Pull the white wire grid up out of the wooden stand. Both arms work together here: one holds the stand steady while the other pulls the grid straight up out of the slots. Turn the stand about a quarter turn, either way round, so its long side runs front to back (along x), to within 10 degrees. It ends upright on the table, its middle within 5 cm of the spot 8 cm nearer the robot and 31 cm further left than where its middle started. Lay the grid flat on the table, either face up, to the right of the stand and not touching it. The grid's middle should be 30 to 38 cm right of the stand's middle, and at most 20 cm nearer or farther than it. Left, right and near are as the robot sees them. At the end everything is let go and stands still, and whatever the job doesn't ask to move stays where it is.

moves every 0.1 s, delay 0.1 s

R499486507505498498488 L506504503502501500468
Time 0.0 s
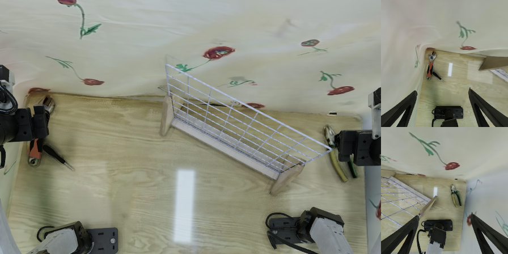C576 R587691290498589545600501503092 L409692303499589546600498506092

R497473514510496496488 L512507506505502499468
R497472513510496496494 L511505504505502499485
R496466515512496495500 L513502502506501499500
R495462517514495494500 L516502504508501499500
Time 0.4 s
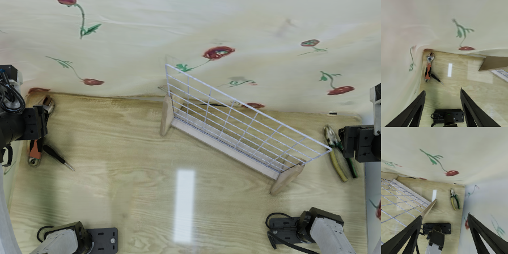C576 R586685293498586551600498507081 L411695305500588548600498504061

R495458519515494493500 L518504504508502498500
R492457517516494493500 L519507504509501498500
R489457516516494492500 L521508505510502498500
R489461513515494493500 L520508503508502498500
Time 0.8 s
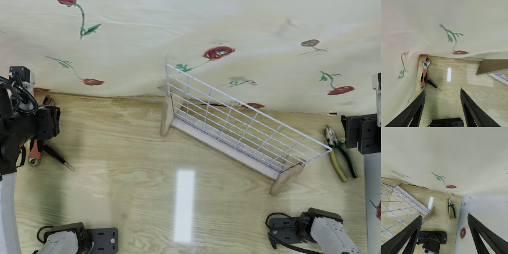C576 R583673299498577564599490514081 L417698308503583556600496499061

R486462511515495493500 L520508503508502497500
R483462511516494492500 L522509504509502498500
R485467508514495493500 L519508502508501498500
R483469505514496492500 L519509501508501498500
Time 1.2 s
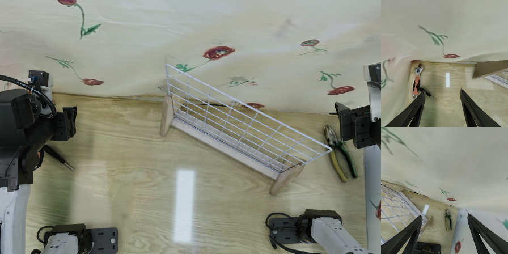C576 R576662303495566575595481523081 L425703310508578562600495493061

R478468504515495491500 L520509503510501498500
R483471502513497493500 L517508501508501498500
R483473498514498492500 L517509500508501498500
R477474497516497491500 L519509501509502498500
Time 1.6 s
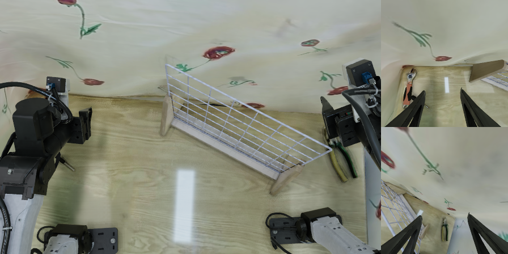C576 R566655304491557582590470531081 L432707312513571569599494488061

R482478497514498492500 L517508500507502499500
R484486495513500491500 L517509499507501499500
R479490496513499490500 L519508500509502498500
R481493496511499491500 L516508499508501498500
